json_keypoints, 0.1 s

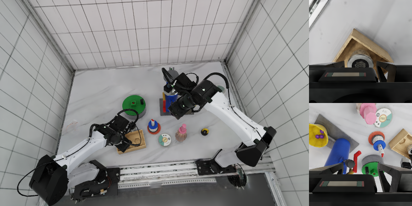R 238 -106 246, 26 23 -94, -65 76 1, 70. L 158 180 47, 13 -13 -98, 70 71 0, 66. Camera -121 13 933, 50 -2 -86, -7 -100 -2
{"right": {"points": [206.7, -133.2, 358.6, 267.1, -139.9, 245.8, 208.7, -71.6, 246.3]}, "left": {"points": [143.3, 195.5, 164.8, 188.6, 210.5, 46.6, 128.2, 149.4, 46.9]}}

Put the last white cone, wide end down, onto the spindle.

{"right": {"points": [206.6, -133.3, 358.7, 267.1, -139.9, 246.0, 208.7, -71.5, 246.5]}, "left": {"points": [143.4, 195.5, 164.8, 187.8, 209.5, 46.6, 129.2, 150.3, 47.0]}}
